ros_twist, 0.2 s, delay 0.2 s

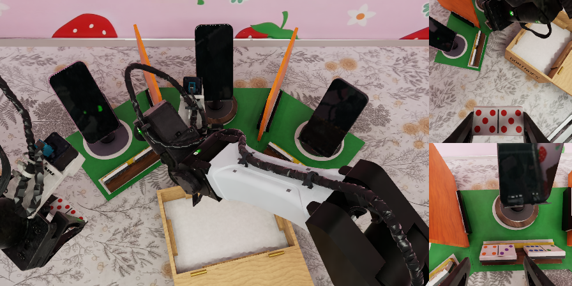R 456 49 74, 76 0 -65, -2 -100 -3, 62. L 233 211 215, 44 -37 -82, -64 -77 0, 53. Camera 6 7 759, 53 0 -85, 0 -100 0

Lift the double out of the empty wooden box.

right_twist: {linear: {x: -0.001, y: 0.000, z: -0.003}, angular: {x: 0.00, y: -0.01, z: 0.02}}
right_gripper: {position: 0.062}
left_twist: {linear: {x: 0.000, y: 0.000, z: 0.000}, angular: {x: 0.00, y: 0.00, z: 0.00}}
left_gripper: {position: 0.042}
